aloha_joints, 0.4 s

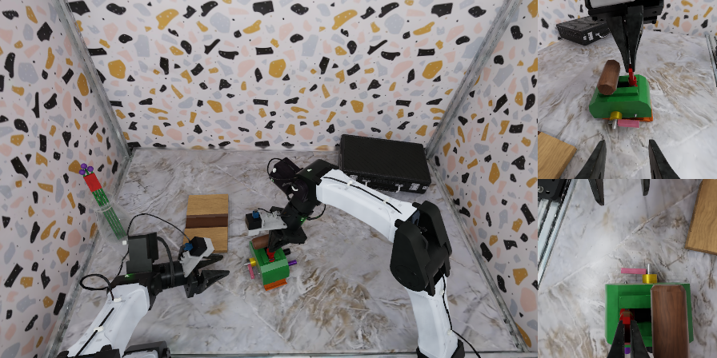R joints 43 122 109 -70 -32 -63, 269 51 132, -28 45 -85, 94 31 -14, 5. L joints 7 61 21 -14 65 49, 222 177 123, 36 -88 -32, -92 -39 3, 39. Camera -136 88 848, 66 -4 -75, -2 -100 3
[0.114, 1.060, 0.375, -0.245, 1.136, 0.849, 0.40, 0.750, 2.134, 1.895, -1.221, -0.560, -1.093, 0.05]

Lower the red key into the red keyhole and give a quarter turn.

[0.114, 1.060, 0.375, -0.245, 1.136, 0.849, 0.41, 0.746, 2.133, 1.878, -1.196, -0.566, -1.097, 0.00]
